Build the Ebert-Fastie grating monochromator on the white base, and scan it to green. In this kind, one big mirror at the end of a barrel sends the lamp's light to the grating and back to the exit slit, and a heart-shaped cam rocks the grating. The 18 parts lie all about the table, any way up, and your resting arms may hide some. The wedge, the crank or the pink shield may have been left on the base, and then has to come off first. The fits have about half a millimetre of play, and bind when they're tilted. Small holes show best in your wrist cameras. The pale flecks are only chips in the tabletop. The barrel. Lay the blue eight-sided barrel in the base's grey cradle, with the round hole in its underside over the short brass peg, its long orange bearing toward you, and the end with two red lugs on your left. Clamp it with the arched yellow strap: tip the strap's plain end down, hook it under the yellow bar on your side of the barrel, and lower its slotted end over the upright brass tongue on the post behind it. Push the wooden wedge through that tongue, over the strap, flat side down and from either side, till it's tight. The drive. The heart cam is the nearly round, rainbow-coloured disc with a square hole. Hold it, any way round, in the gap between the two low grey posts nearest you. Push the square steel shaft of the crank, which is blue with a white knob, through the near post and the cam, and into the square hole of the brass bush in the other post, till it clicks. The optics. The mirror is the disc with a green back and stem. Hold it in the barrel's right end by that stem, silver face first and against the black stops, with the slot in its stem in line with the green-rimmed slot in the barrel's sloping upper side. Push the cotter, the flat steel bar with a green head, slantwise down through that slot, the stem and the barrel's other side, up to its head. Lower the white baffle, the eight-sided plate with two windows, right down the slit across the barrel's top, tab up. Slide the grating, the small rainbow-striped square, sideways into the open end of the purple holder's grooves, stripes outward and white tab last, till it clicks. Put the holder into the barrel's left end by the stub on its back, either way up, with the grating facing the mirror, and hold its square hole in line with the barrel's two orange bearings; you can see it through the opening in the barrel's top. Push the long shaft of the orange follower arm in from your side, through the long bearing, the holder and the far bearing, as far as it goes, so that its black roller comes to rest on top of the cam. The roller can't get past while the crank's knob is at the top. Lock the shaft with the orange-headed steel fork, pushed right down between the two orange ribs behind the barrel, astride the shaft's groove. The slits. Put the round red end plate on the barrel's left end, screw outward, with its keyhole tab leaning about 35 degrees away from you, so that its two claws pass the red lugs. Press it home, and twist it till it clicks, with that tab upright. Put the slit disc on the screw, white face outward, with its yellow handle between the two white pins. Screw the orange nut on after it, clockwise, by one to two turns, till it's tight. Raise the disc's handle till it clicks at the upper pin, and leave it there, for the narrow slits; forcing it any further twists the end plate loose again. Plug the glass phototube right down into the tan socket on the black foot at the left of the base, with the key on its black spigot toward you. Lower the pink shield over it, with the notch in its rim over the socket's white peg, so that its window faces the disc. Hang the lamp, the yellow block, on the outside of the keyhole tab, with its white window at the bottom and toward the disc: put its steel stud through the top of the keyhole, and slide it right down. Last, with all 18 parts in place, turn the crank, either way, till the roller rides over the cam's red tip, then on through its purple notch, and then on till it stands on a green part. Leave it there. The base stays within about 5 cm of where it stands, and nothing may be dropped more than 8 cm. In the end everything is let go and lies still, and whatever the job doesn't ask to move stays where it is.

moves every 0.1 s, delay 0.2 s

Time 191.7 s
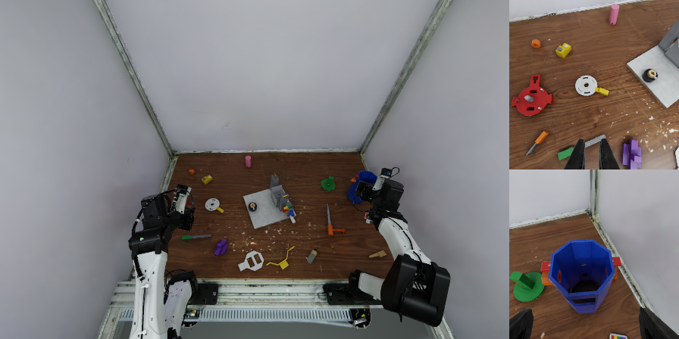C550 R624683376535548581592499461094 L440671342519566572597500474015

R498513504497499501500
R497512502497499501500
R497509500
R497507500
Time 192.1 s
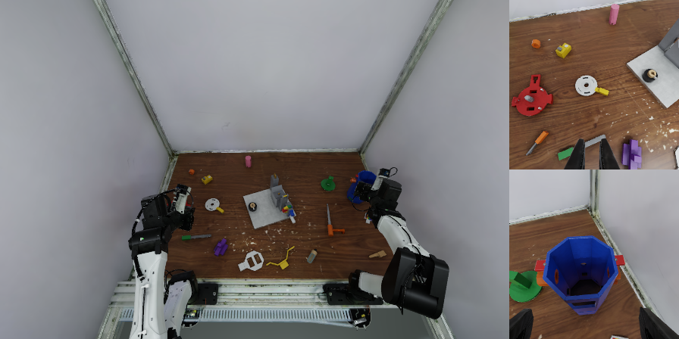C550 R624686377535549580592499461094 L440671342519566572597500474015

R497508500
R497508499
R497508499
R496508499
R496508499
R497508499
R497508499
R497508499
R496508499
R496508499
R497508499
R497508499
R497508499
R497508499
R496508499
R497508499
R497506499
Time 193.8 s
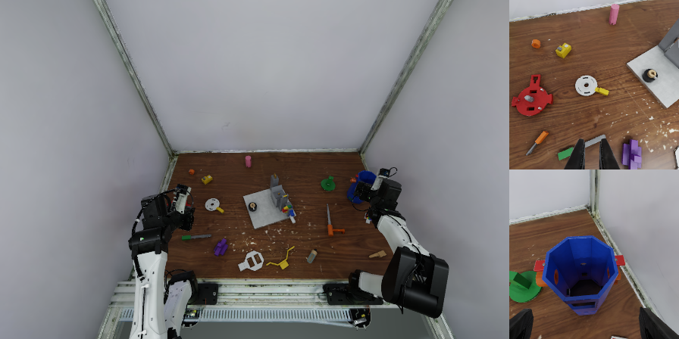C550 R624686377535549580592499461094 L440671342519566572597500474015

R497506499
R497506499
R497505499
R497505499
R498505499
R498505499
R498505499
R498505499
R498505499
R498504499
R498504498
R498503499
R498504498
R498504498
R498504498
R498504498
R498504498
R498504498
R498503499
R498503499
R499503499
